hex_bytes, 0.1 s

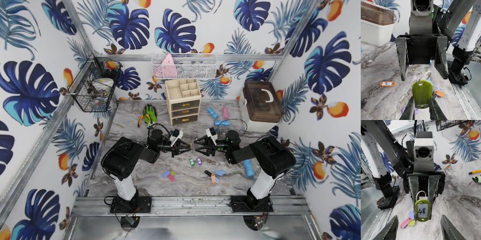R 91 718 386, -100 0 -4, -3 29 96, 56. L 47 737 384, 100 9 -5, -2 -30 -95, 21. Camera 892, 0 79 62, 100 0 0

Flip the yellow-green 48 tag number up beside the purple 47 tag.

7F780684C80080080066C800800800800800800DAD
